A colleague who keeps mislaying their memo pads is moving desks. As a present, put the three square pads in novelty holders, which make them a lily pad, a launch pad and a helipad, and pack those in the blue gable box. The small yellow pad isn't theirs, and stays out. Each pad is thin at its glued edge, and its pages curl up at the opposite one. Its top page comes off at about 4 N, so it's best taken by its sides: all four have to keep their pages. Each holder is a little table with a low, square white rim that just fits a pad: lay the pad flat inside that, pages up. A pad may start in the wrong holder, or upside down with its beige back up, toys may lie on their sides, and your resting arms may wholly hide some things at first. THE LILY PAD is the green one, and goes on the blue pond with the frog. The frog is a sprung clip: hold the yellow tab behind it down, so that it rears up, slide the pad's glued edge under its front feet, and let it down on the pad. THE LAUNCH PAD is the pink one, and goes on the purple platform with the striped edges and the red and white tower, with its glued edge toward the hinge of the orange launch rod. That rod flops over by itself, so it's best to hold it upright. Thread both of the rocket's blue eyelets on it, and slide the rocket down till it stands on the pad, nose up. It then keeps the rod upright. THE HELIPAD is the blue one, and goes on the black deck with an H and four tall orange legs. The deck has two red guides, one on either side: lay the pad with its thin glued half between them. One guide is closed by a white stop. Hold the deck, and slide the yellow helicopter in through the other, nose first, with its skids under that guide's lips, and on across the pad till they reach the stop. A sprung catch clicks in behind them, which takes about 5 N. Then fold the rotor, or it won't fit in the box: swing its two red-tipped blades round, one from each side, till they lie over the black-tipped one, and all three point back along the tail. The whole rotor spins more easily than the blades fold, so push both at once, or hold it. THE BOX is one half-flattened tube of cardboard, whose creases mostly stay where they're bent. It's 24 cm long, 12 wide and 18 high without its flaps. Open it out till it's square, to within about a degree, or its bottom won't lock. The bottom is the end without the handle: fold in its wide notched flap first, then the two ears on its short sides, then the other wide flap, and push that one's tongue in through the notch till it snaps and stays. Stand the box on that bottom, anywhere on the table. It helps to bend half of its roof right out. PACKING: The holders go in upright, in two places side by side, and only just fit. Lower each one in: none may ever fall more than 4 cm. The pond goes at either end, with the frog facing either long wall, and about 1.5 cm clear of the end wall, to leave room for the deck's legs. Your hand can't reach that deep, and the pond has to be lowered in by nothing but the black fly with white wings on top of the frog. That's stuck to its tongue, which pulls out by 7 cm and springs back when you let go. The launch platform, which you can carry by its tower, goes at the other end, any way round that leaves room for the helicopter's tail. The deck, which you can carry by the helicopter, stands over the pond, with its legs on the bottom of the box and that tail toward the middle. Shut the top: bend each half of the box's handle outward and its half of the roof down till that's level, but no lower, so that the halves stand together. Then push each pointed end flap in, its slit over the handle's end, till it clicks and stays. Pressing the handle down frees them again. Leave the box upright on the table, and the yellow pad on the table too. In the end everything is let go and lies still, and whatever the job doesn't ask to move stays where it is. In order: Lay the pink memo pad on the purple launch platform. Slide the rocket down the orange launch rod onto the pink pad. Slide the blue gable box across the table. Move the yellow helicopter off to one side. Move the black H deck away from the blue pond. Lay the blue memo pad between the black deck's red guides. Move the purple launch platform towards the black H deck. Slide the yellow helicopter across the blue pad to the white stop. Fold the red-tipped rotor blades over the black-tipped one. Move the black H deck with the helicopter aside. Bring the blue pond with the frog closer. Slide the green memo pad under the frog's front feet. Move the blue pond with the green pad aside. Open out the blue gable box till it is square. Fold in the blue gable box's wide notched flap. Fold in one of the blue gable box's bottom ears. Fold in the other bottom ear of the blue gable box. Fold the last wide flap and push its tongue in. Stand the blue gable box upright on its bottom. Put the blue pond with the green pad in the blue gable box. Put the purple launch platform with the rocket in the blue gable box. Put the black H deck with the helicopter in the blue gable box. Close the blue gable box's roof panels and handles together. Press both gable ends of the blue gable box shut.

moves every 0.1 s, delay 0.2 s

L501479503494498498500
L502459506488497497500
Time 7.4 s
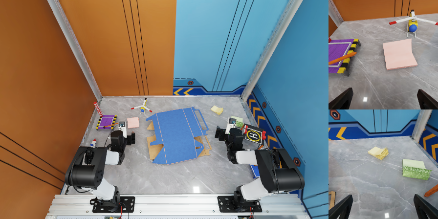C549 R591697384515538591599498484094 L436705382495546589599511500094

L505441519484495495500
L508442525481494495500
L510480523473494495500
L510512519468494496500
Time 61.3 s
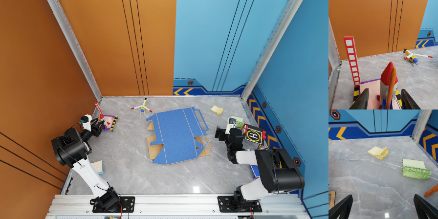C549 R591697384515538591599498484094 L397688395543504590590500457047

L509471489514510515500
L516477492516511519500
L519477493519511522500
L525480491520511524500
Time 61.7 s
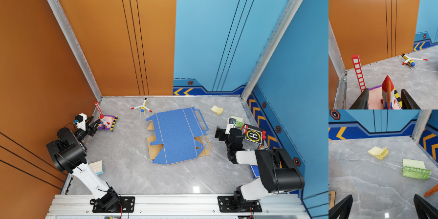C549 R591697384515538591599498484094 L396679391546500589588511454047

L530482489520511524500
L539488486518510522500
L547490484516509520500
L547488484515508518500
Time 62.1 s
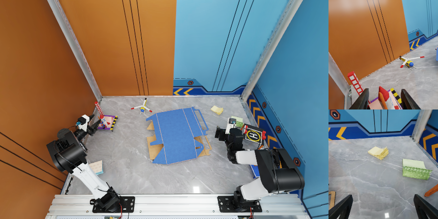C549 R591697384515538591599498484094 L401674388554495584580534451047

L546482484515507516500
L545481484514506514500
L546486483512506512500
L532488489510504509500
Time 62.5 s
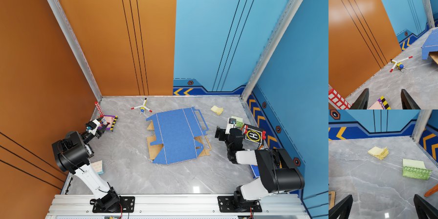C549 R591697384515538591599498484094 L415675383561495579571548448047

L531489490508503507500
L533491489506502506500
L543492486504503505500
L531491490504502504500
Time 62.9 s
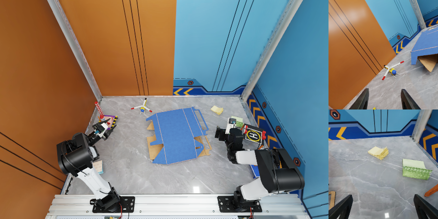C549 R591697384515538591599498484094 L427675379566495575565555447047

L529496492501502503500
L531501491497502502500
L539502487495503501500
L530500491497503502500
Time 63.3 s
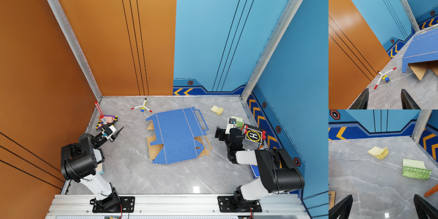C549 R591697384515538591599498484094 L438674375570496572561557445047

L528504492495502502500
L531508491491502502500
L540509486489504502500
L529506489492503502500
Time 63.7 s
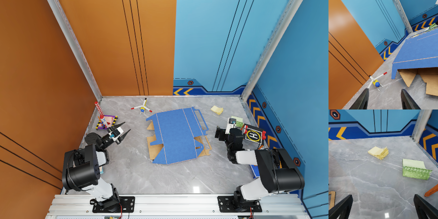C549 R591697384515538591599498484094 L449674371573500568557555439047

L527512491488502504505
L530517490483503505505
L531513489485504506500
L530512489484505508500
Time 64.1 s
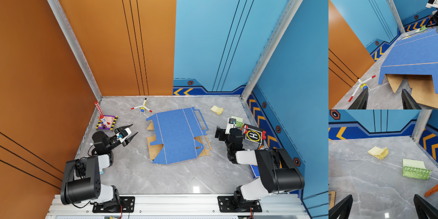C549 R591697384515538591599498484094 L460676368576507565553550432050

L528514491481504510500
L529515490479505513500
L526516489478506514500
L519519489478505516500
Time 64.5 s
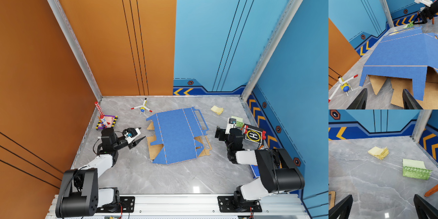C549 R591697384515538591599498484094 L470680364579523557545540421051

L515520489478505516500
L509517490483504513500
L506517490483505513500
L506514489484506513500
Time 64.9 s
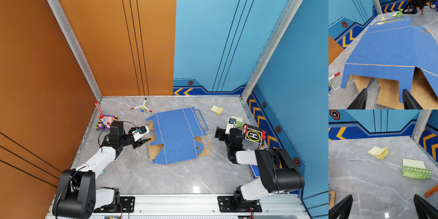C549 R591697384515538591599498484094 L477684363577544546536529411051

L506508492488506511500
L505506491489506510500
L504506491488506510500
L505505492488506510500
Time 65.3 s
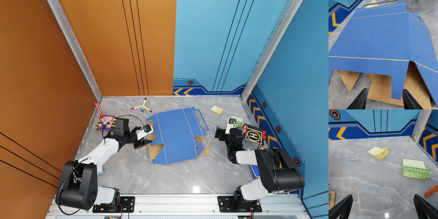C549 R591697384515538591599498484094 L478689361573559535530518406051

L504504493487507510500
L502505491487507511500
L502503491488507509500
L502502490491506507500
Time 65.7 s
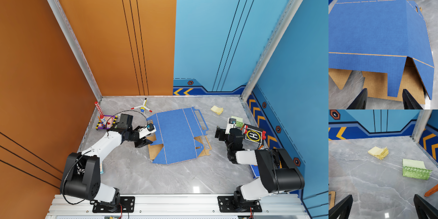C549 R591697384515538591599498484094 L479692361567570524525509404051

L502499489494505504500
L502497491497504502500
L503494494499504501500
L504493496500504500500
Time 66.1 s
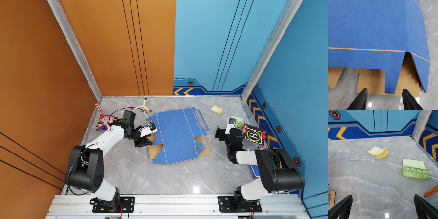C549 R591697384515538591599498484094 L479694360563576515522501403051

L505492497501503500500
L505492498501503499500
L505492498501503499500
L505492498501503499500
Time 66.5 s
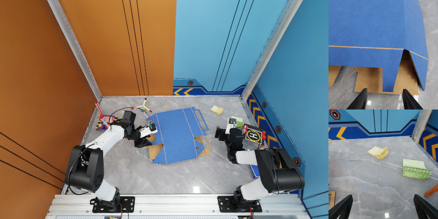C549 R591697384515538591599498484094 L478694359562577514522500402051

L505492498501503499500
L505492498501503499500
L505492498501503499500
L505492498501503499500
L504492498
L503494498
L502496498
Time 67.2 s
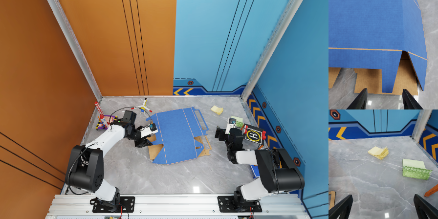C549 R591697384515538591599498484094 L479694359562577514521501402051

L502496499
L501496499
L502496499
L502496499
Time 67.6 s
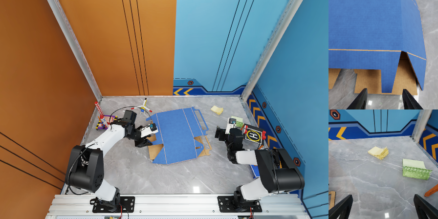C549 R591697384515538591599498484094 L479693359562578513520501402051

L502496499
L502496499
L502496500
L502496500
L501497500
L501497499
L501497499
L504504499
L506511498
L506511499
L505516498
L504517499
L503517499
L502517499
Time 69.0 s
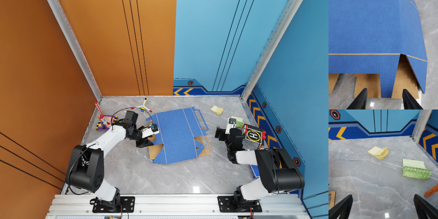C549 R591697384515538591599498484094 L481695359563577514518503402051

L502516500
L502515499
L502516498
L502516499
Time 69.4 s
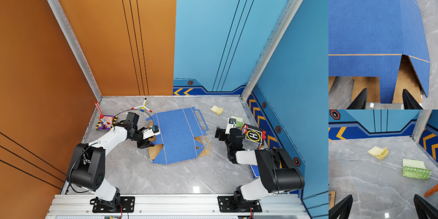C549 R591697384515538591599498484094 L482697359563577513518503402051

L501515499
L500513499
L499511498
L499510498
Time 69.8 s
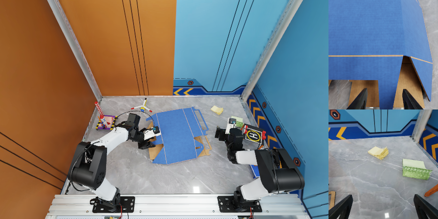C549 R591697384515538591599498484094 L483700359563576513517503402051

L499510497498498500500
L498510497497498500491
L498510497497498500491
L498509497497499500482
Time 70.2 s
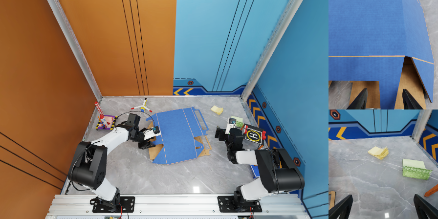C549 R591697384515538591599498484094 L483700360563576514518503402050

L498508497497499500482
L498508497497499500482
L499508497498498500482
L499508497498498500483
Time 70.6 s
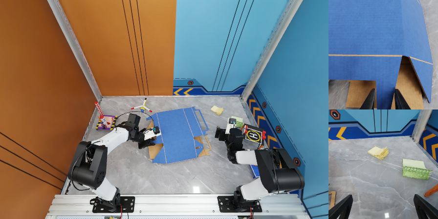C549 R591697384515538591599498484094 L483700360563576514518503402028

L498508497498499500491
L498507497498499500491
L498507497498499500491
L498507497
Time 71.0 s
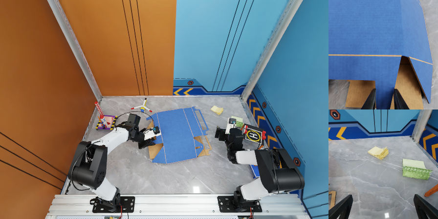C549 R591697384515538591599498484094 L483700360563576514518503402027

L498508497
L498508497
L498507497
L498507497
L498507497
L498507497
L498507497
L499507497
L499505497
L499504497
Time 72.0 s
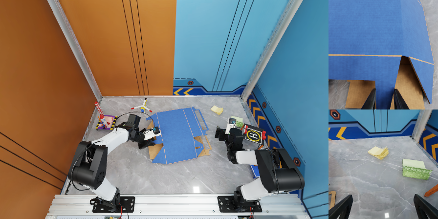C549 R591697384515538591599498484094 L483701360563576514518503402027

L499504497
L499504496
L499504497
L499503497
L499503497
L499503497
L499503497
L499503497
L499503497
L499503497
L506497500
L514491504498501501490
L523490514498502501490
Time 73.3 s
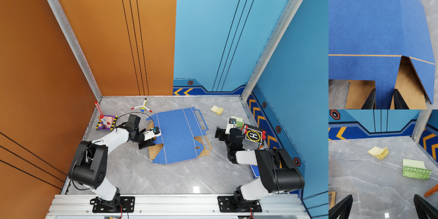C549 R591697384515538591599498484094 L483701360564576514519503402027

L530490524499503500490
L527491536501503500490
L520490542502503500490
L512489546503503500490
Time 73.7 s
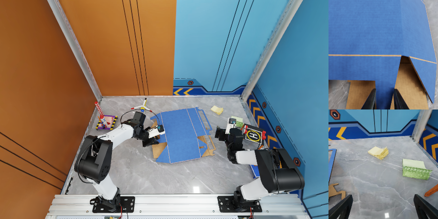C549 R591697384515538591599498484094 L490702363563577509515499401026

L506488547504504499490
L500488547504505499490
L496488547504505498490
L495487545503506498490
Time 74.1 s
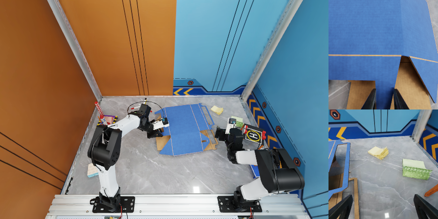C549 R591697384515538591599498484094 L494702376562578506512498401026

L497487539503506498490
L499487529503506497490
L501488522502505497490
L503488518502505497490
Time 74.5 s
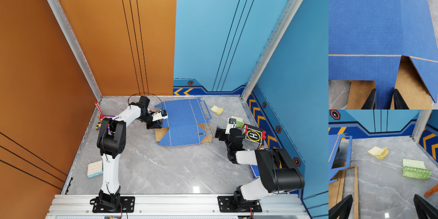C549 R591697384515538591599498484094 L492703391562579505509499400026

L504488519503504497490
L504489516503503497490
L503488514503503497490
L502489512502502497490
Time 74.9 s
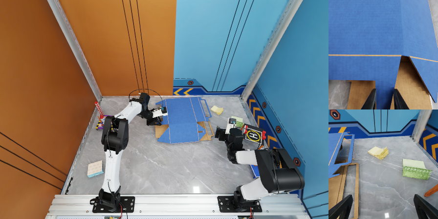C549 R591697384515538591599498484094 L492703396562579503506499400026

L502492510503502497490
L502495508503502497490
L502497507503501497490
L502498507503501497490
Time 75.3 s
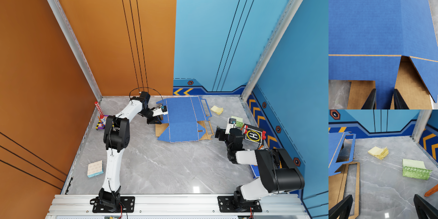C549 R591697384515538591599498484094 L492703398562579502504499400026

L502498507502501497490
L502497506502501497490
L502497506502501497490
L502496505502501497490
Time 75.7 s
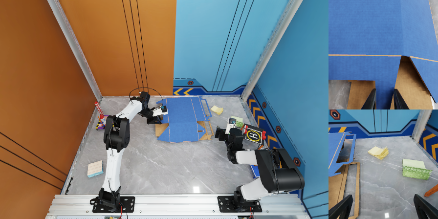C549 R591697384515538591599498484094 L492703398562578502504499400026

L502495505502501497490
L502495505502500497490
L502495505502500497490
L502495505502500497490
L502495505502501497490
L502495505502501497490
L502495505502500497490
L502495505502500498490
L502495505
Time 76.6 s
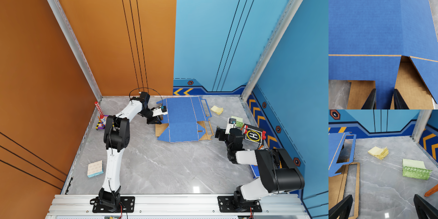C549 R591697384515538591599498484094 L492703399563578502504499400026

L502495505502500498526
L502495505502501498526
L502495505502501498518
L501495505
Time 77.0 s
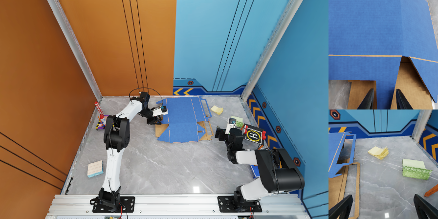C549 R591697384515538591599498484094 L492703399563578502504499400042

L501494505
L501493505503500498500
L501493505503500499500
L501493505503500499500
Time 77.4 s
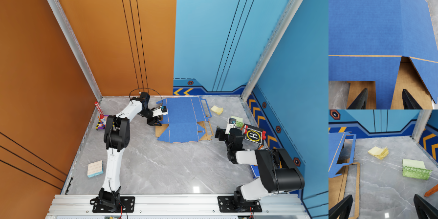C549 R591697384515538591599498484094 L493704399563578501503499400051

L501494505
L501494505
L501494505
L501493505
L501493505
L501494505
L501494505
L501494505
L501494504
L501494504
L501494504
L501494504
L501494503
L500479503
L500464503
L500453503503495498500
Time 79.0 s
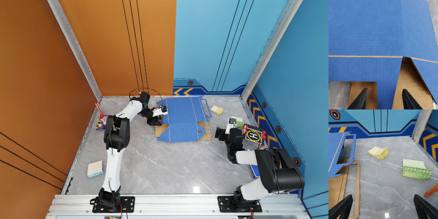C549 R591697384515538591599498484094 L493704399563577502503499400051

L499450501503490497500
L495460499502482496500
L492462503504477495500
L486470513507474494500
